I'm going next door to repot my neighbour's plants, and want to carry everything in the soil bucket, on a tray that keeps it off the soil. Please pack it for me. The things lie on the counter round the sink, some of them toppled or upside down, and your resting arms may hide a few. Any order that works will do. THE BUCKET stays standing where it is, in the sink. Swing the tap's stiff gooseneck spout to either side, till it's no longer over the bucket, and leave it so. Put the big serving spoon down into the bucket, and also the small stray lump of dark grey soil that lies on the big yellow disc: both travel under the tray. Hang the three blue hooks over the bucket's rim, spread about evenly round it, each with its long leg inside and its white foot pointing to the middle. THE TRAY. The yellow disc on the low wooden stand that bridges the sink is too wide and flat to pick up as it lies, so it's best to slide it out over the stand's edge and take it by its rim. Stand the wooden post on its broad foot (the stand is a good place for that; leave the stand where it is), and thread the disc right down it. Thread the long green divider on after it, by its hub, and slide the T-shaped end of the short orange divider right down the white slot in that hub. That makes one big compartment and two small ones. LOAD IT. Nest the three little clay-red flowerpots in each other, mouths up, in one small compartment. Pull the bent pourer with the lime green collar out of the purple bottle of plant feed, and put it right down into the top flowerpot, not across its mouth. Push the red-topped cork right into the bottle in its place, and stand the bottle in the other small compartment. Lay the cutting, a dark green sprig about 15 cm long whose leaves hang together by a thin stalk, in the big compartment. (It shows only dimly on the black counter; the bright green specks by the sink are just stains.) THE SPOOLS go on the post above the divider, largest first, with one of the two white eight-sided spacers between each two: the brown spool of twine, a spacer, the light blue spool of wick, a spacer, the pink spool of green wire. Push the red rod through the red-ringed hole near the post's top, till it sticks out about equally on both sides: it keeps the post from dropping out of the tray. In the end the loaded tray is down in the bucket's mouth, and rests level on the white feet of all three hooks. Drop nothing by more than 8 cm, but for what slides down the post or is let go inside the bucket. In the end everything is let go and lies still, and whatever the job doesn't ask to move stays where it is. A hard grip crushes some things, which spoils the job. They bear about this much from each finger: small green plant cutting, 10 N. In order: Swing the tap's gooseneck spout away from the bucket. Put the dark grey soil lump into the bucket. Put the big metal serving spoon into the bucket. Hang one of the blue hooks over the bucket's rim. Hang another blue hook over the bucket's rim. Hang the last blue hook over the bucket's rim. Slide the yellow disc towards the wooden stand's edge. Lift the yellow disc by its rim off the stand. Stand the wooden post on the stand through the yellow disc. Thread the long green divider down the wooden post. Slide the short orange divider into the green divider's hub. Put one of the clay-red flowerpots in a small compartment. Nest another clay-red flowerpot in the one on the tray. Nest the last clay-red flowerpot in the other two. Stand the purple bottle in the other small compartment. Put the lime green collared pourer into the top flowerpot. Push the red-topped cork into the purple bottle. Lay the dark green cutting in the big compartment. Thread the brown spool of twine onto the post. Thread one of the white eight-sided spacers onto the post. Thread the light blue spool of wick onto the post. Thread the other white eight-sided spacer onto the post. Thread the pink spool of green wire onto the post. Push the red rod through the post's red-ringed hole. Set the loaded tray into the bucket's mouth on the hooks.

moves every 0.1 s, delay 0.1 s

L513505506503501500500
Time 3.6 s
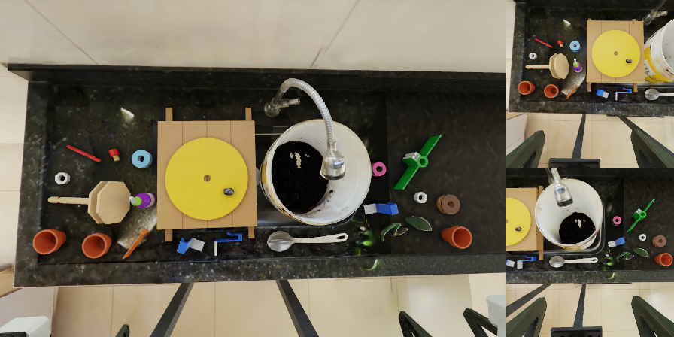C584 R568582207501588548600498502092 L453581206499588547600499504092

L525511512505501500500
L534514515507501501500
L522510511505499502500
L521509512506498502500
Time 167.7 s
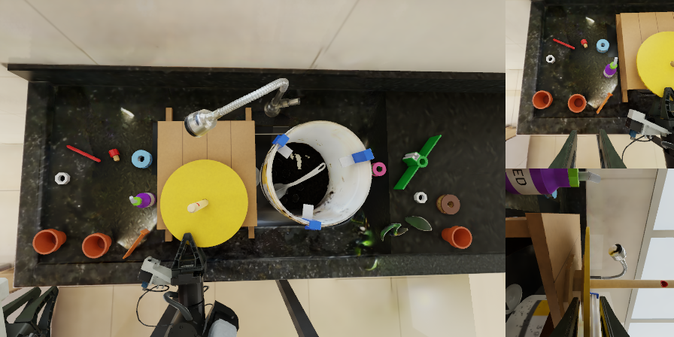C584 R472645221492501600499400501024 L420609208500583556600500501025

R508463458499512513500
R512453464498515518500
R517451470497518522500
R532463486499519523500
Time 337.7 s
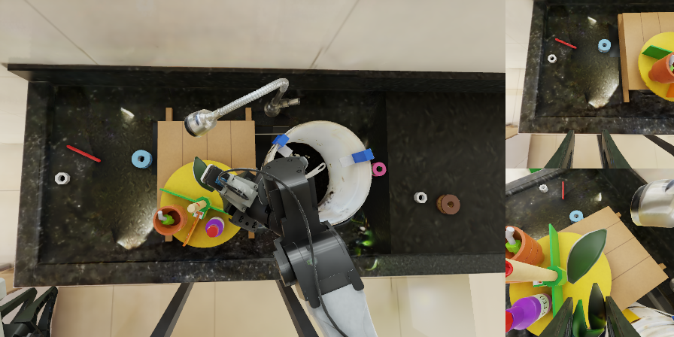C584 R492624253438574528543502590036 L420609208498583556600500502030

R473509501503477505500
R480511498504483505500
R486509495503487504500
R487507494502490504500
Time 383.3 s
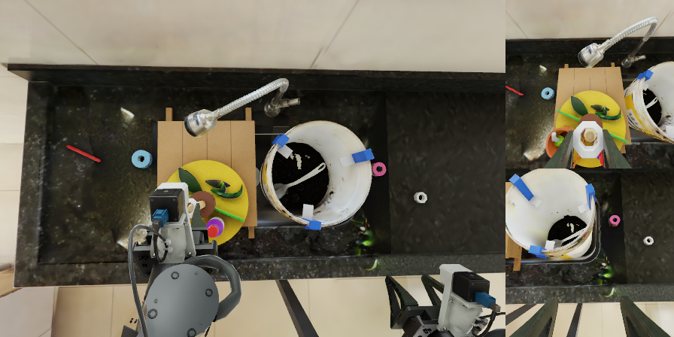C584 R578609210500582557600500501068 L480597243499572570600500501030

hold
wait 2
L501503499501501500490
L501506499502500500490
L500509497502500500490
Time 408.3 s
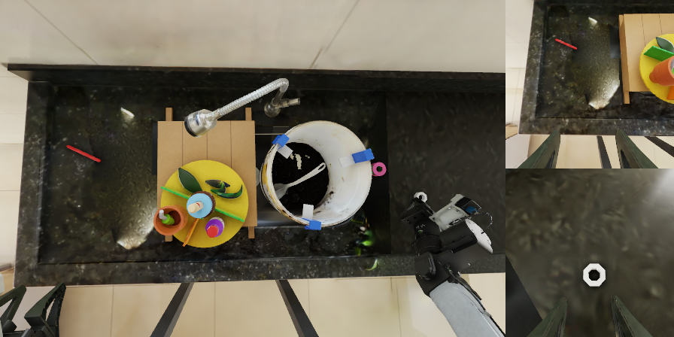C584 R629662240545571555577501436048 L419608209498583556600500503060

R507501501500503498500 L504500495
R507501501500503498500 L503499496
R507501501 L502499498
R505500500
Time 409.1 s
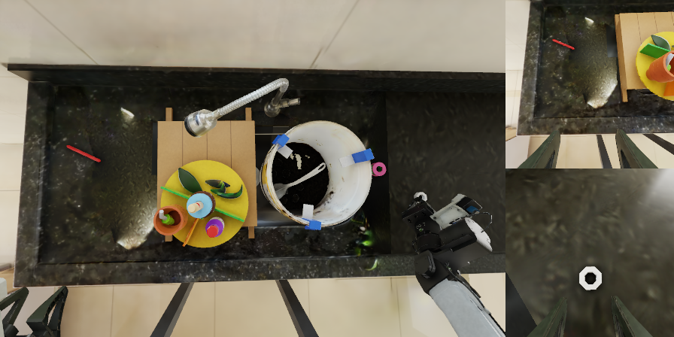C584 R631662240547570553575500434048 L420608208500583556600499500060

hold
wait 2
R503506505
R506511509
R506511508499499501500
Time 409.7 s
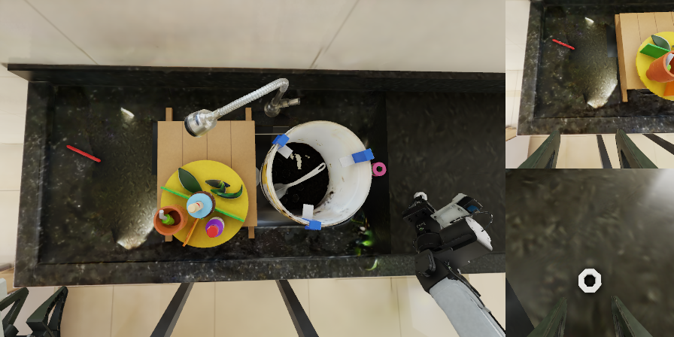C584 R633664242548570553575500434048 L420608208500583556600499500060

R505510506
R505507506
R503508506
R501509504
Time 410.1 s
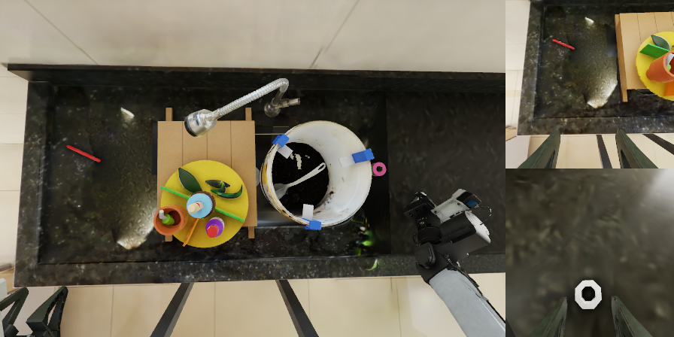C584 R635667244548570553574500433048 L420608208500583556600499500060

R501508504
R501507504
R501507505
R500506504
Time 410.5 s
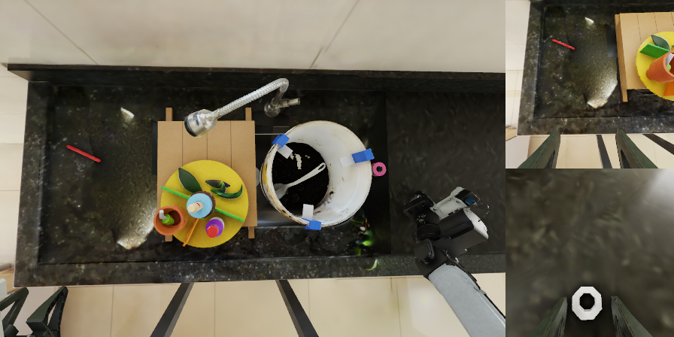C584 R637669245548570552574500433048 L420608208500583556600499500060

R499504503
R498502502
R498501502
R497501501
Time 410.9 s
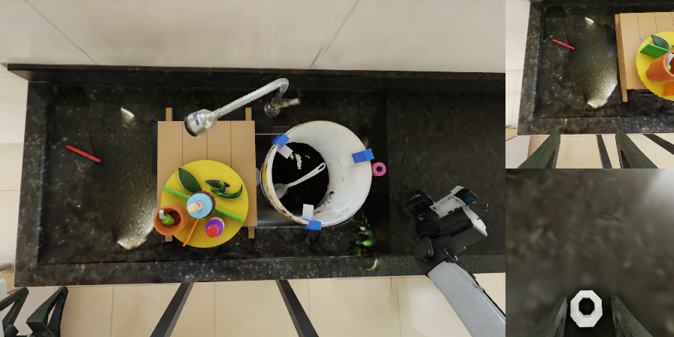C584 R637669245548570553574500433048 L420608208500583556600499500060

R497501501
R497501501
R498501500
R498501500
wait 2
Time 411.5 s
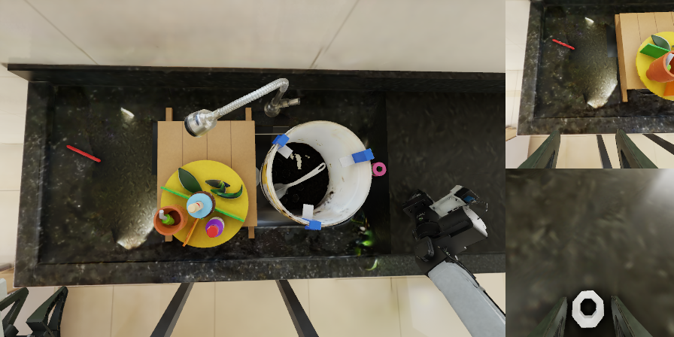C584 R637669246547570553575500434048 L420608208500583556600499500060

hold
R500501499500501500460
R500501500500501500460
R500500500500501500471
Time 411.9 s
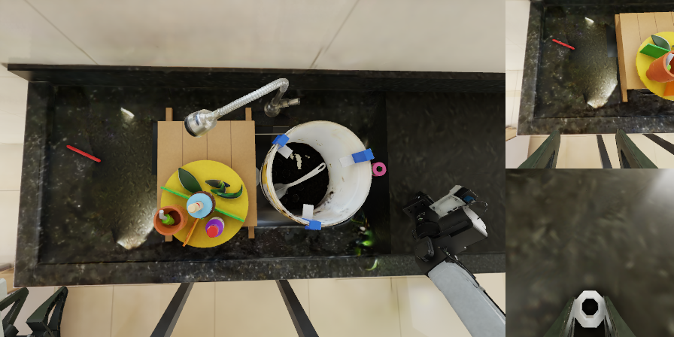C584 R637670246547570553575500434030 L420608208500583556600499500060

R500501500500501500471
R500501500500500500471
R499501500
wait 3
R494479504502499500490
R488458508503498500490
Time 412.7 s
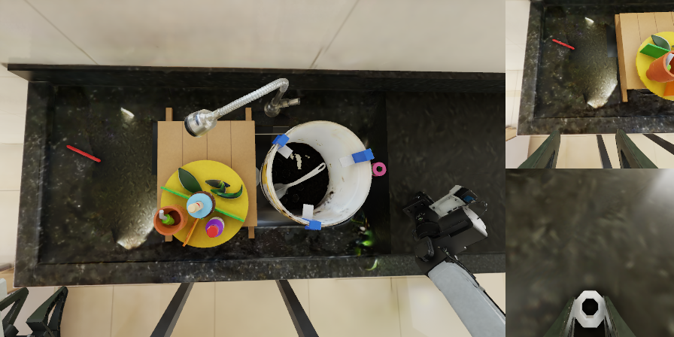C584 R637670245547571553575500434030 L420608208500583556600499500060

R477453503502499500490
R468449503504499499490
R463458497503500500490
R455465490
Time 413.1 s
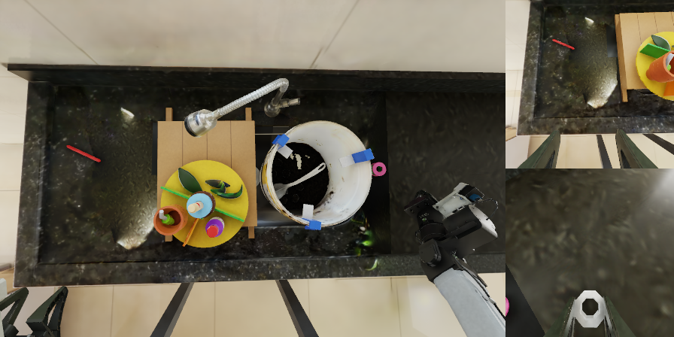C584 R628658247544572554577501436030 L420608208500583556600499500060

R449464487
R444456490501503499490
R444451492502504498490
R449446495505505497490
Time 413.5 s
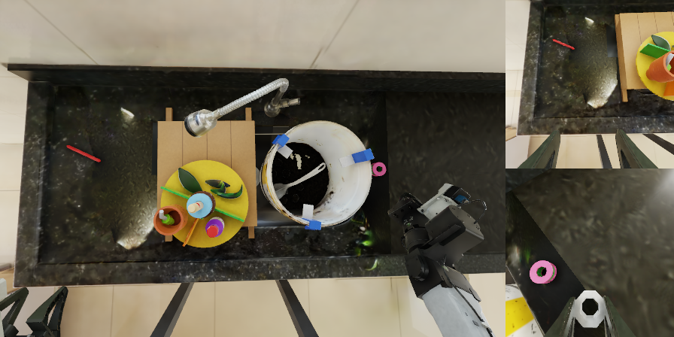C584 R608649245541574553578500438030 L420608208500583556600499500060

R452444497506505497490
R451446494506506498490
R449447494505506498490
R455448498507505498490
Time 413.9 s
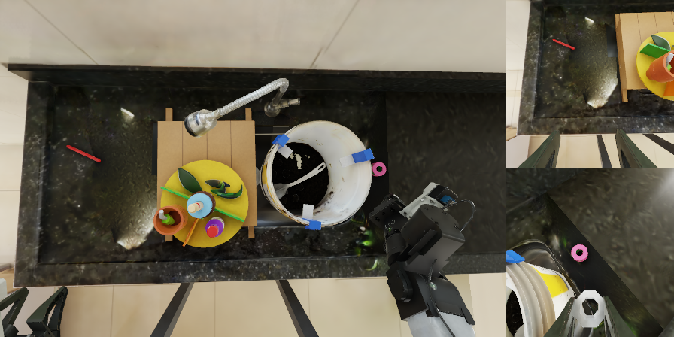C584 R589637243541576551579498439030 L420608208500583556600499500060

R464449503509504498490
R469454501509504498490
R480463501507504498490
R478465500507502498490
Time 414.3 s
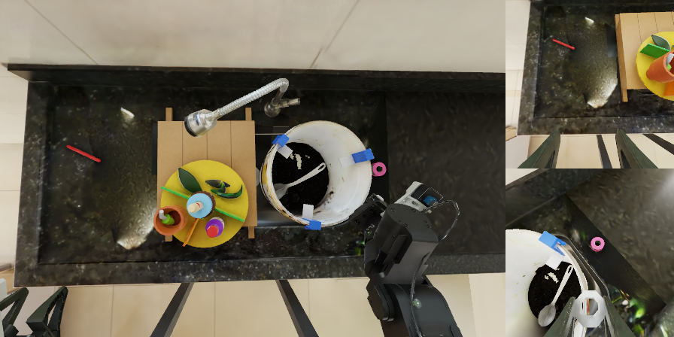C584 R575628244541574553579499439030 L420608208500583556600499500060

R474464498507499499490
R465461497507497499490
R475463499508498499490
R475464499508496499490
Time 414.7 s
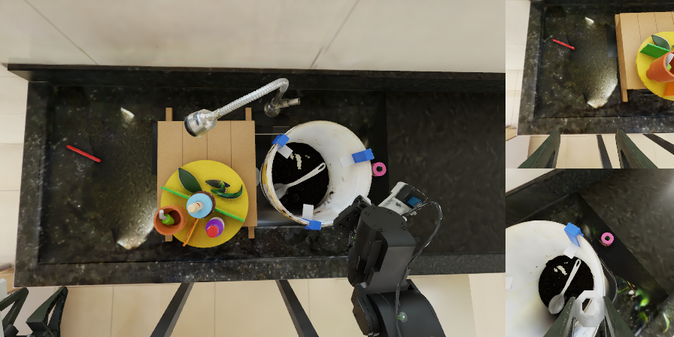C584 R565623244539574555582499443030 L420608208500583556600499500060

R472467495506494498490
R463466494505490498490
R472468497506493499490
R473469498506492500490
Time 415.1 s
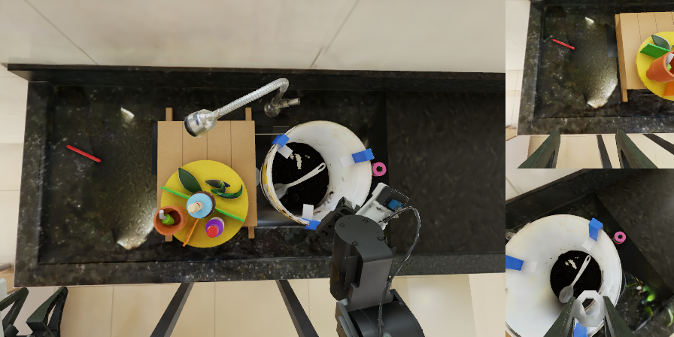C584 R554619243534574559587499452030 L420608208500583556600499500060

R469470497505491500490
R460469496504488501490
R467470497505489501490
R466473498504489501490
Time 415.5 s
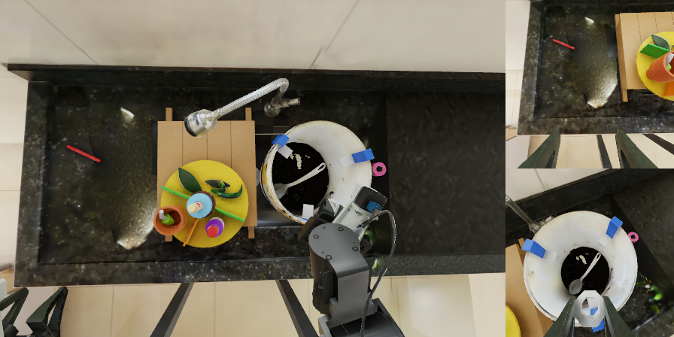C584 R543615243527574562592499461030 L420608208500583556600499500060

R463477497503487500490
R456477497502485500490
R468483497501489500490
R469484498501489500490
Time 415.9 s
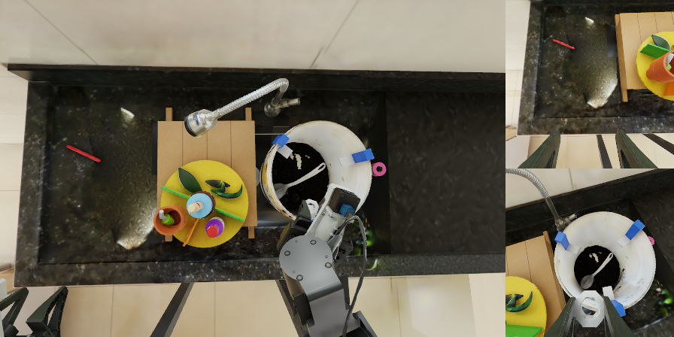C584 R532610242518573566596500473030 L420608208500583556600499500060

R466485498501488499490
R457482497501486499490
R467484497501489500490
R468484497501489500490
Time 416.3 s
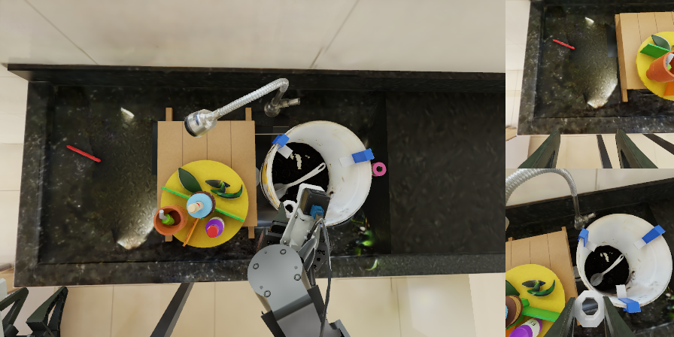C584 R520607242510573567599500485030 L420608208500583556600499500060

R466483496501488500490
R457481496501486500490
R467484496501488500490
R467485496502488500490
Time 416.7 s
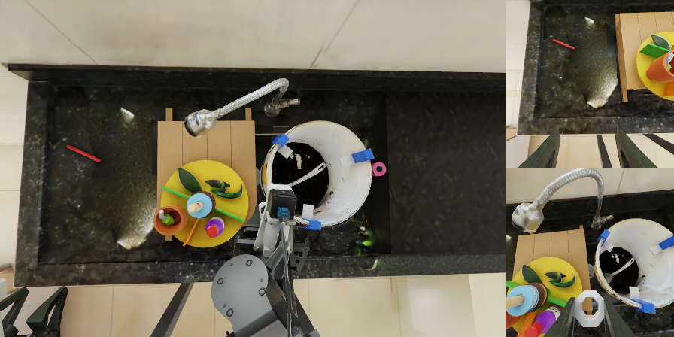C584 R509603242502573568600501496030 L420608208500583556600499500060

R465484495501488499490
R457482495501485499490
R467485496501488500490
R468484496501488500490
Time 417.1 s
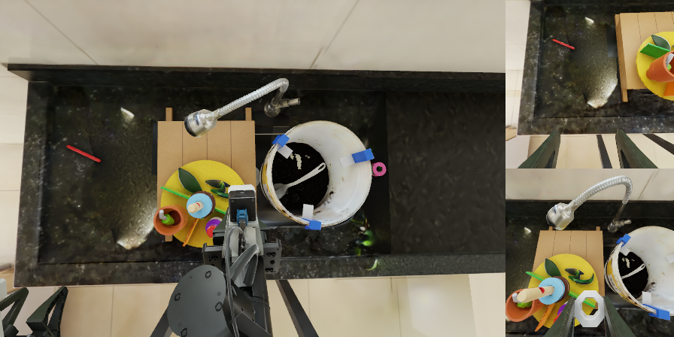C584 R498599241493573568600501509030 L420608208500583556600499500060

R468484496501488499490
R464482496502488500490
R468485495502489500490
R479489496501492500490
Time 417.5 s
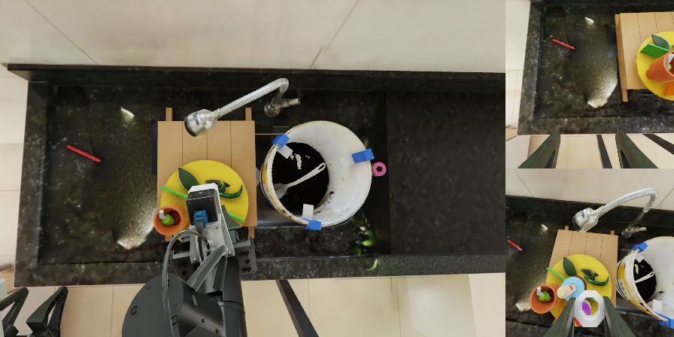C584 R488596241486573567598501519030 L420608208500583556600499500060

R483491500502493499490
R485493503503495499490
R485494503503495499490
R486494502503495500490
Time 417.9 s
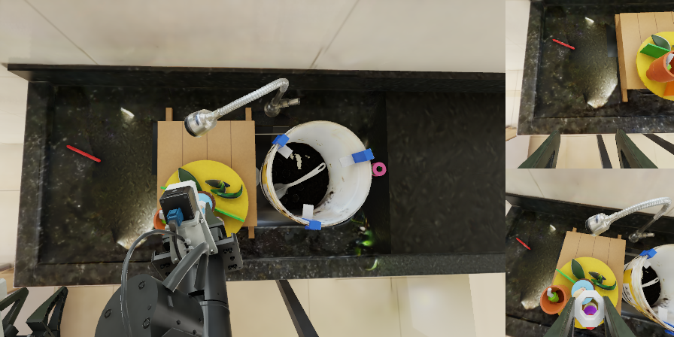C584 R484596243484573566597500523030 L420608208500583556600499500060

R490493502503496500490
R492494500503497501490
R494497499503498501490
R495502498
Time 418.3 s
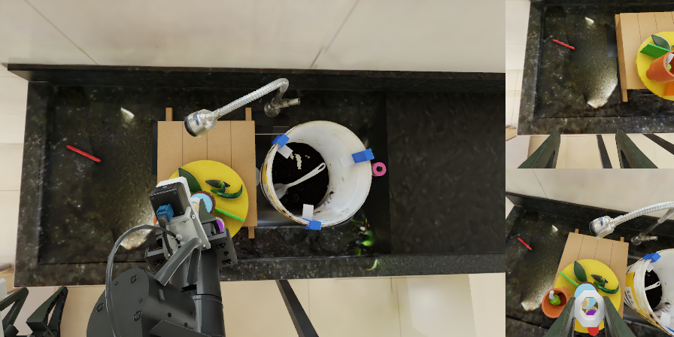C584 R482595244482571568597501525030 L420608208500583556600499500060

R497507496
R499508494
R500505494
R500502495
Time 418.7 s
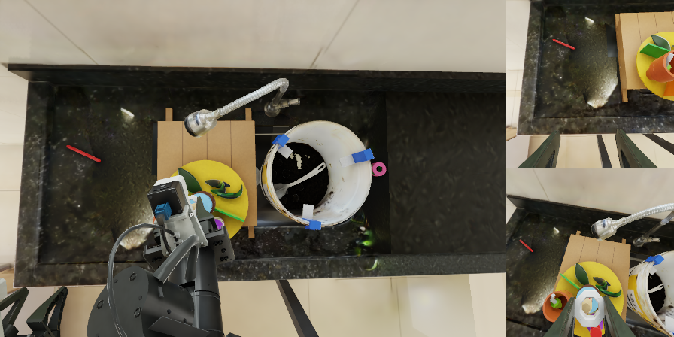C584 R481597244482571568597501525030 L420608208500583556600499500060

R500501495
R500500495
R500500495
R500499495
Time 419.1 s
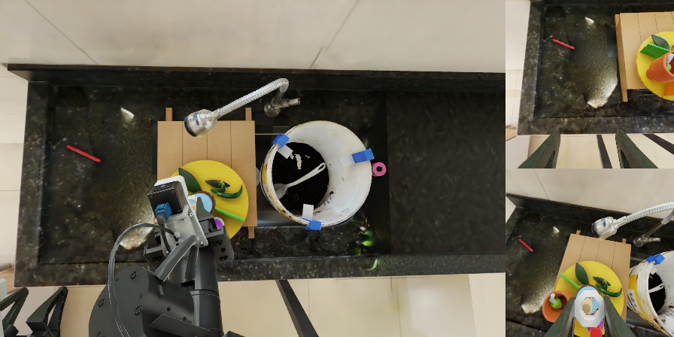C584 R481598244482572568597500526030 L420608208500583556600499500060

R500496496
R501493498
R502492499
R502492499
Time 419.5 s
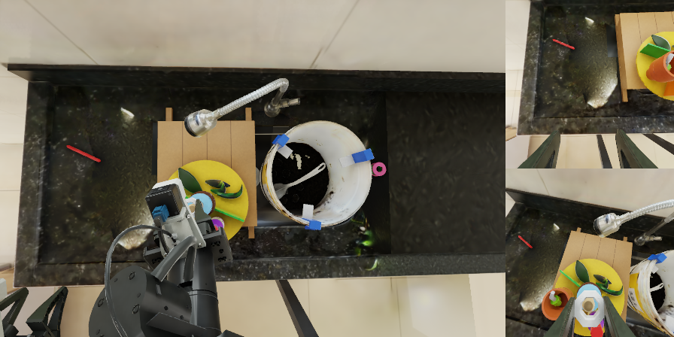C584 R480598243482572567596500527030 L420608208500583556600499500060

R502495500
R501498500
hold
hold
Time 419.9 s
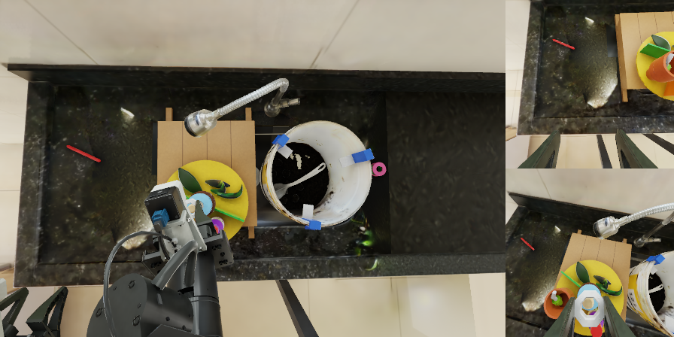C584 R481597243481571568596500527030 L420608208500583556600499500060

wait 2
R500504500500499500490
R499507499
R499509498501499500490
R498508498502498501490
R499507497
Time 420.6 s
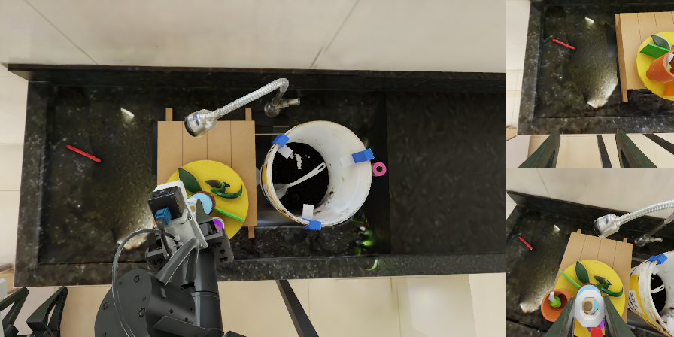C584 R480600243481570569596500527030 L420608208500583556600499500060

R500506498
R500506498
R499506499
R499504499
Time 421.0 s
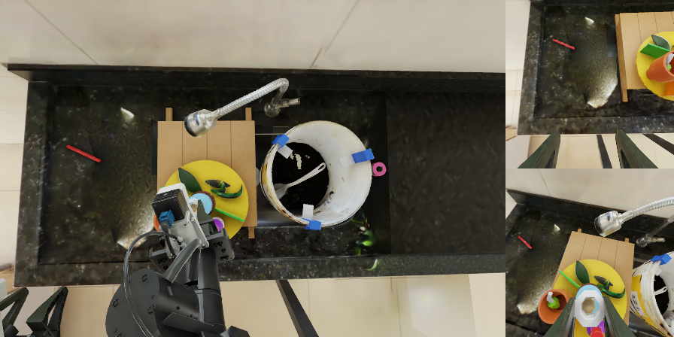C584 R480603243480569569596500528030 L420608208500583556600499500060

R499505499
R500507499
R500506500
R500503500
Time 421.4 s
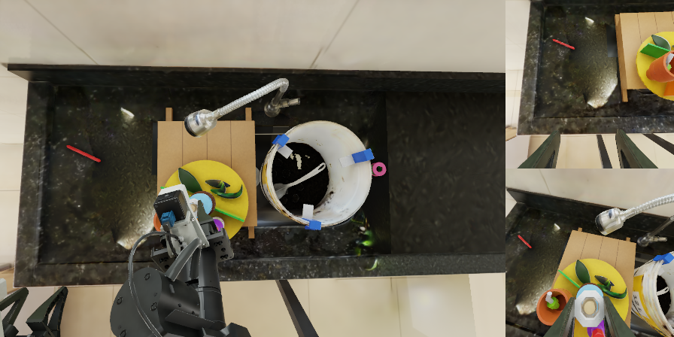C584 R480605242480569569596500528030 L420608208500583556600499500060

hold
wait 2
R500500500500500500514
R500500500500500500512
R500500500500500500510
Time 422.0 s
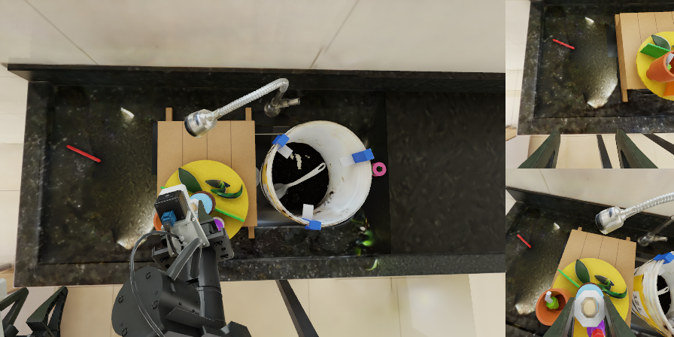C584 R480605243480569569596500528041 L420608208500583556600499500060

hold
hold
hold
hold
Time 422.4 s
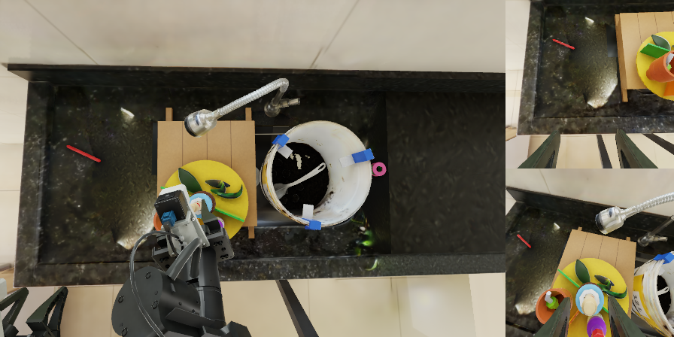C584 R480605243480569569596500528041 L420608208500583556600499500060

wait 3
R505492491499501500500
R510485481498503499500
R524484484499504500500
R534484494502505502500
R540492501501506502500
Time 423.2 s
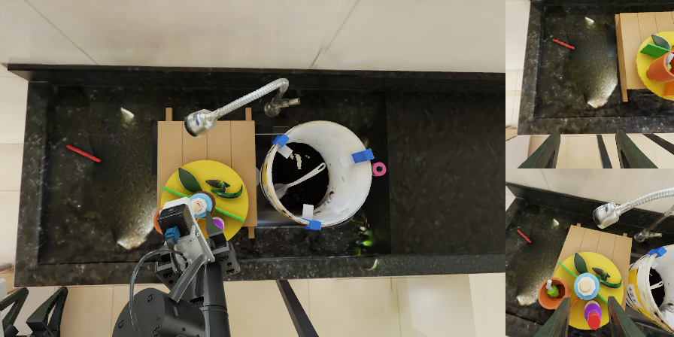C584 R485600237481570569596499527041 L420608208500583556600499500060

R544502505500506501500
R543508504499505500500
R542512502498504500500
R527508502
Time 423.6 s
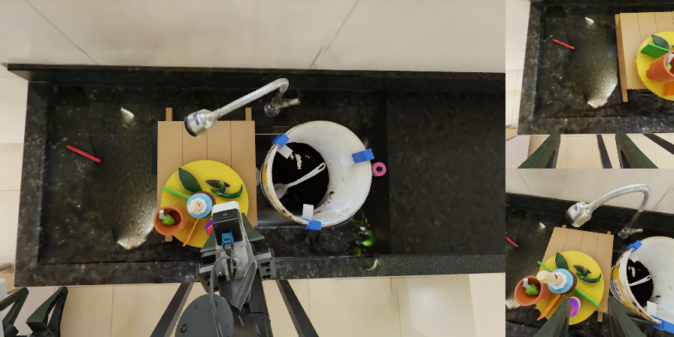C584 R501601238487569571598499519041 L420608208500583556600499500060

R527507502499501500516
R531509502499502500516
R540511502499503500508
R528507502
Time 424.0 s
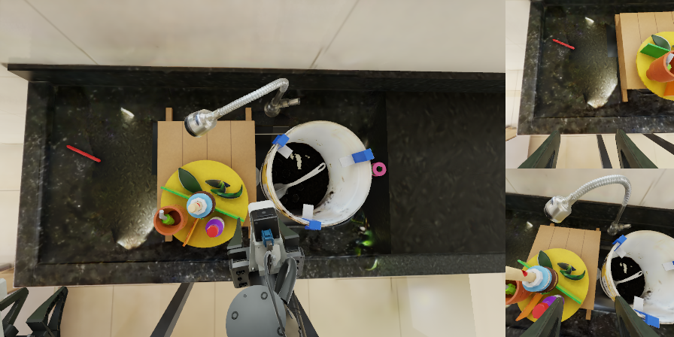C584 R512604238490569572599499515057 L420608208500583556600499500060

R527507501499501500500
R531509501498501501500
R539512501498502500500
R528508502
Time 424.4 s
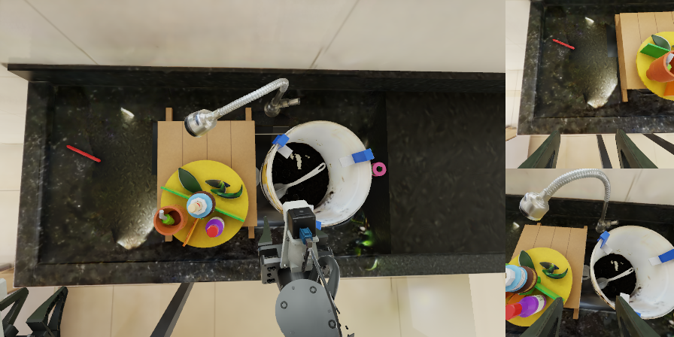C584 R524606238493569572599499510057 L420608208500583556600499500060

R526508501499500501500
R530510502499501501500
R538512501498502501500
R526509501
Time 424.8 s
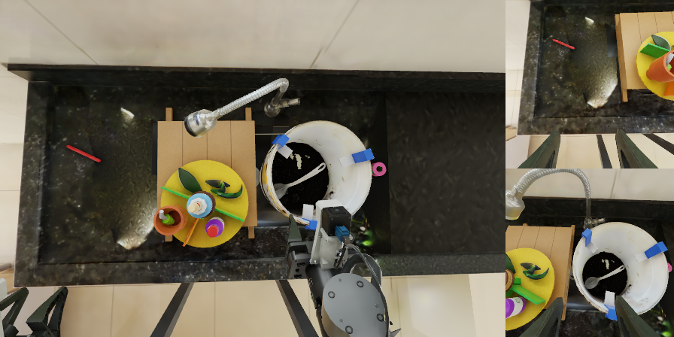C584 R535608238497569572600499506057 L420608208500583556600499500060

R525508501498500501500
R529509502499500501500
R538511502499502501500
R526509500
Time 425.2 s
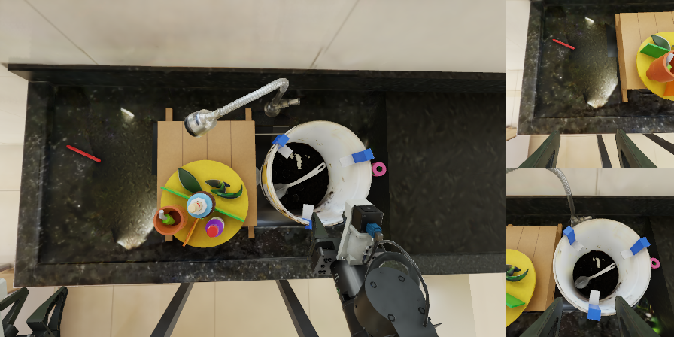C584 R547610239500569572600499501057 L420608208500583556600499500060

R524511500498500501500
R528512502498500501500
R536516502497501501500
R526514502497500501500
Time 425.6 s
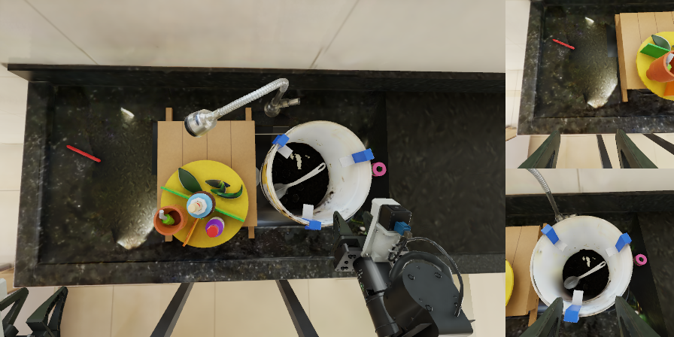C584 R558613239503570572600499497057 L420608208500583556600499500060

R525515502497499501500
R529517503497500502500
R537521503496501502500
R525520502496500502500
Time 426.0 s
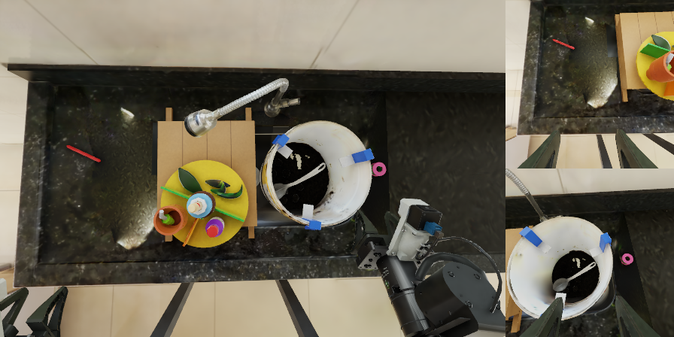C584 R569614239506569572600499493057 L420608208500583556600499500060

R524516504497499502500
R529511506498500501500
R538509509499501501500
R528505509
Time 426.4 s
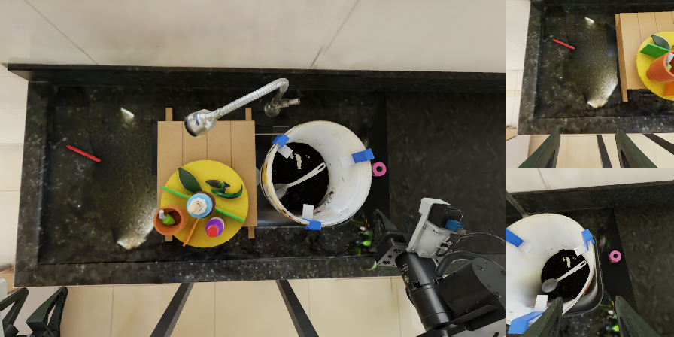C584 R580618238509571570599498489057 L420608208500583556600499500060

R528504512501500501500
R531504515502500501500
R539509516501502502500
R528508513
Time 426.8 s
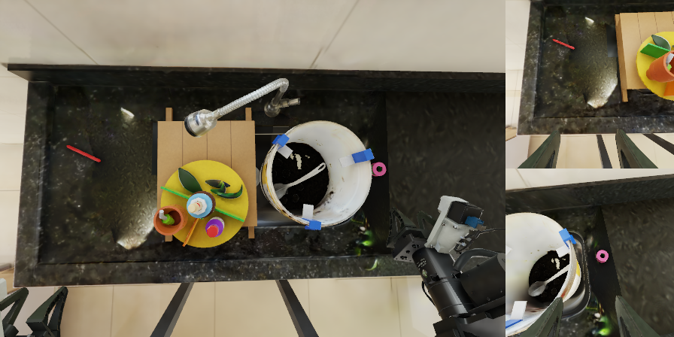C584 R591621239512571570599498485057 L420608208500583556600499500060

R522515512500501502500
R519522513500502502500
R523533511498504503500
R518533506496504504500
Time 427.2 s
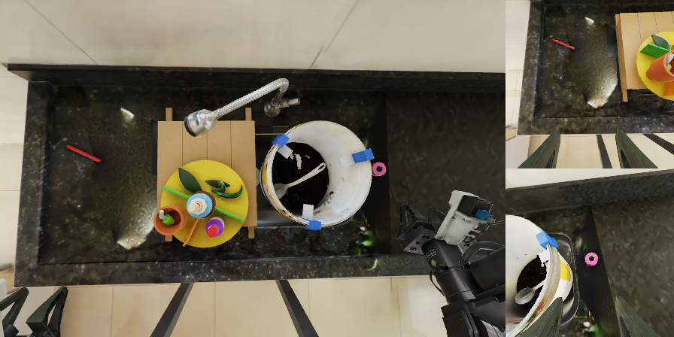C584 R598627242514570570598498482057 L420608208500583556600499500060

R510538508496503504500
R503541513498503503500
R500551514496504503500
R498550507494504504500
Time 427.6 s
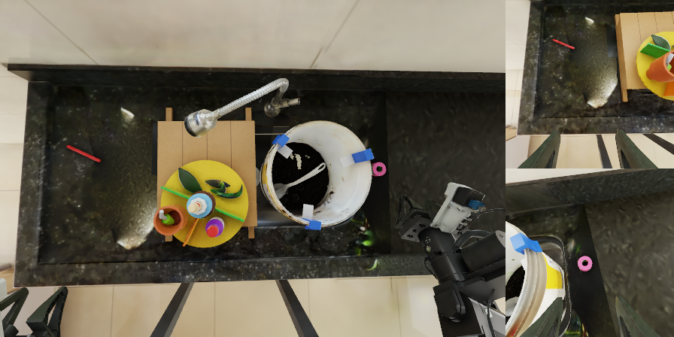C584 R602635247516569571598498480057 L420608208500583556600499500060

R497547511495505504500
R500543518498506503500
R500544521499507503500
R501536515498506503500
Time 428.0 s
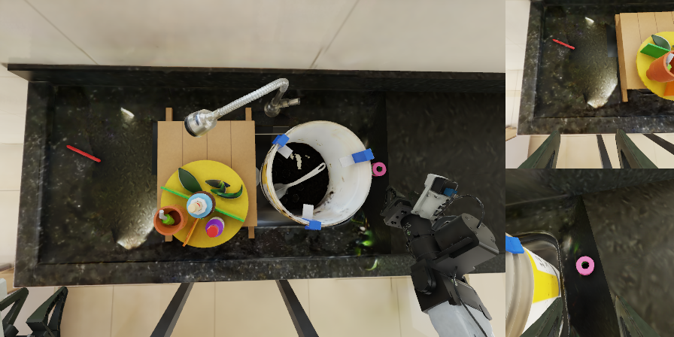C584 R601648251518570569597498477057 L420608208500583556600499500060

R501527514499504502500
R502520516500503502500
R501520516
R501519515
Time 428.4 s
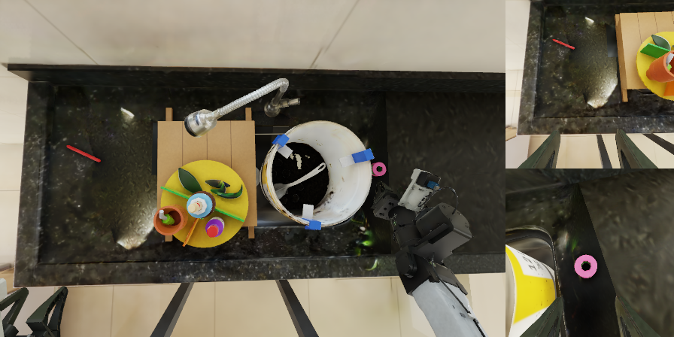C584 R601655254519571568597499474057 L420608208500583556600499500060

R501516514
R501514513
R500513513
R500513512
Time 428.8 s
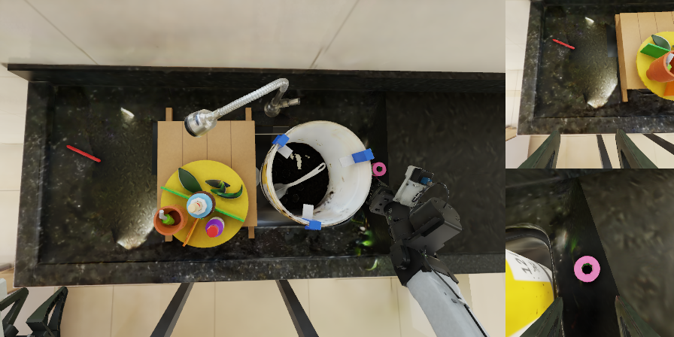C584 R601659256519571568597499474057 L420608208500583556600499500060

R500512512
R501511511
R501509511
R501507510
